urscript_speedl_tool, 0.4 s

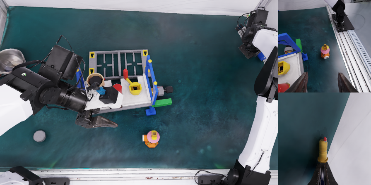R 557 708 571, 64 72 28, 67 -69 28, 7. L -40 529 193, 82 56 -14, -17 1 -98, 49. Camera 724, 4 90 44, 100 -5 0

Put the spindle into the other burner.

speedl(in_tool([-0.007, 0.036, -0.089, 0.01, -0.01, 0.00]), a=5) # right
rq_move(255) # right
speedl(in_tool([0.000, 0.000, 0.000, 0.00, 0.00, 0.00]), a=5) # left
rq_move(118) # left
